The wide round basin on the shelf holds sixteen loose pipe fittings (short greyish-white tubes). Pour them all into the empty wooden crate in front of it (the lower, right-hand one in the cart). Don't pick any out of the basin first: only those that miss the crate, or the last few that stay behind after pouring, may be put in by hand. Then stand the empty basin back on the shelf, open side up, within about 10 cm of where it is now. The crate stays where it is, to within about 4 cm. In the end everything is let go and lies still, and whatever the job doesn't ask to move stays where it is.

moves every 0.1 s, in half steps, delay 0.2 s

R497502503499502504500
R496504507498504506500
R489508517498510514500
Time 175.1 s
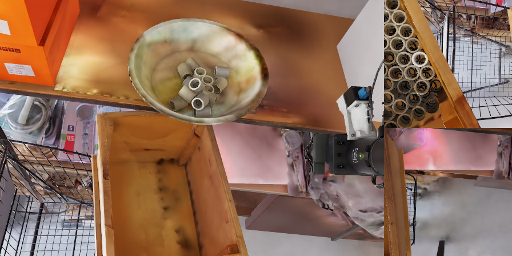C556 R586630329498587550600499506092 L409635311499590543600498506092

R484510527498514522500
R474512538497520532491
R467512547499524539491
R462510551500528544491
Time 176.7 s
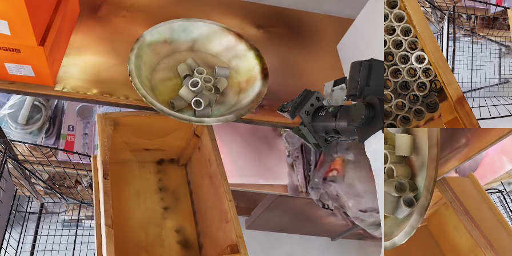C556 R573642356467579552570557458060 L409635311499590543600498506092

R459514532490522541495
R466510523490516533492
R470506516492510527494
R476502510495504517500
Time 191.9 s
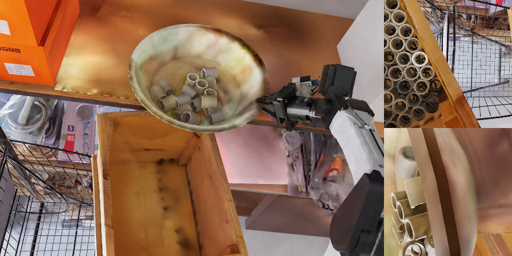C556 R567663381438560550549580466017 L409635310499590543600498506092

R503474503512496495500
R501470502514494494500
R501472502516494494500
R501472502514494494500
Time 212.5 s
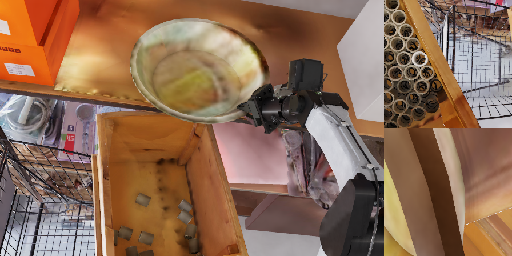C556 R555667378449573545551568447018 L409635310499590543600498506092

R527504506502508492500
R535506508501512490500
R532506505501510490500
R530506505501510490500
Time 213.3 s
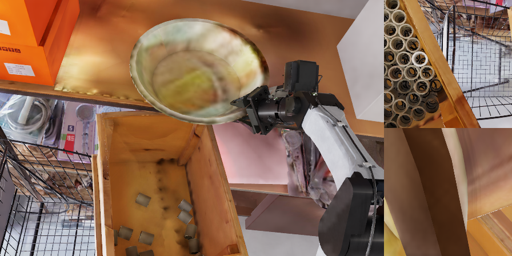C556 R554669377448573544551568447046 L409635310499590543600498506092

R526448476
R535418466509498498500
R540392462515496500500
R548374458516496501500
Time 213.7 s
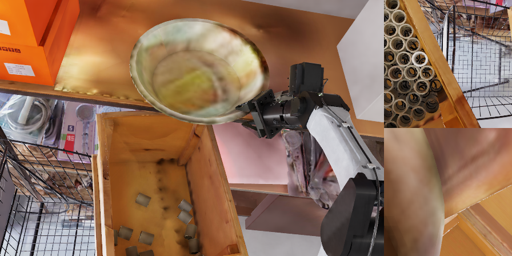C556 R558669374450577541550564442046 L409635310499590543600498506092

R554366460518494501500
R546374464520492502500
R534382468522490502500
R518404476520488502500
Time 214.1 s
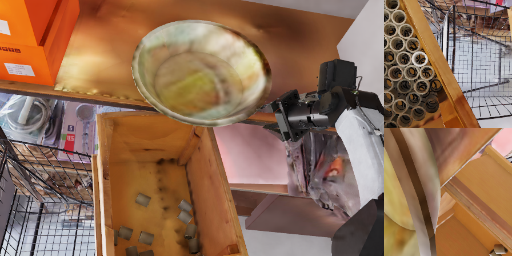C556 R568657365452578540549562439046 L409635310499590543600498506092

R508418481518488501500
R497436491516490503500
R491448495516490503500
R488454497516492503500
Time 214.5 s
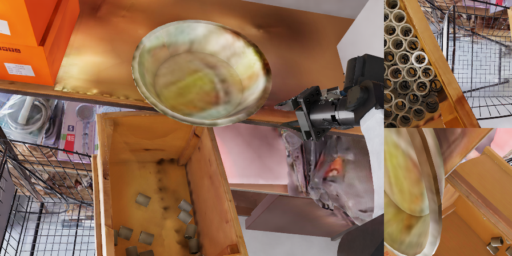C556 R573648362452577542550563441046 L409635310499590543600498506092

R488456497513492504500
R488456497513494504500
R490458497513494504500
R492462498512494501500
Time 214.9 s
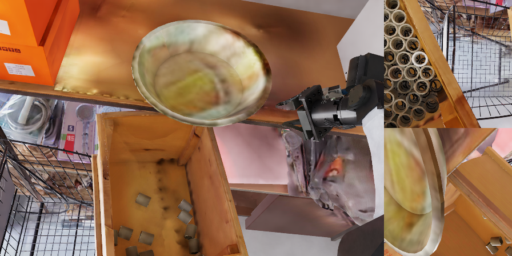C556 R573647362451576542550564442046 L409635310499590543600498506092

R494472498508496500500
R496488499
hold
R500504500
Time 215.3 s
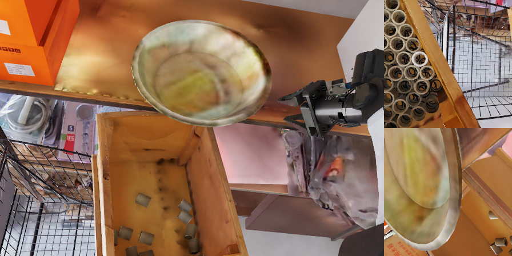C556 R572642361449573545551568447046 L409635310499590543600498506092

R500504500
R500504500
hold
hold
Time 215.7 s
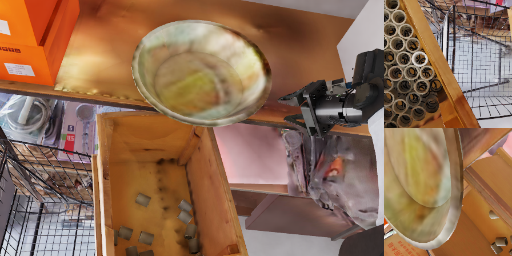C556 R572642361449573545551568448046 L409635310499590543600498506092

hold
hold
hold
hold
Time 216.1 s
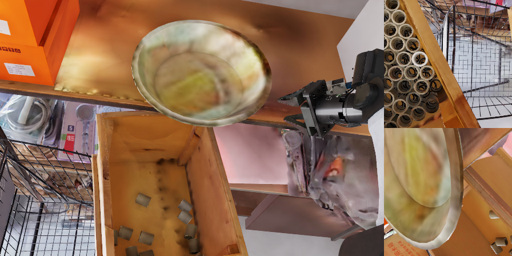C556 R572642361449573545551568448046 L409635310499590543600498506092

hold
hold
hold
hold
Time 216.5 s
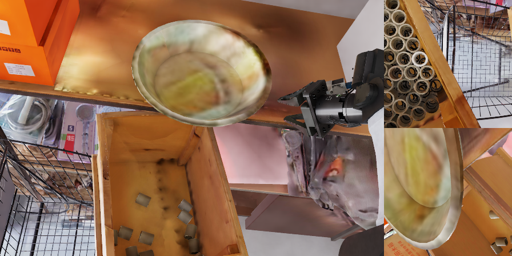C556 R572642361449573545551568448046 L409635310499590543600498506092

done
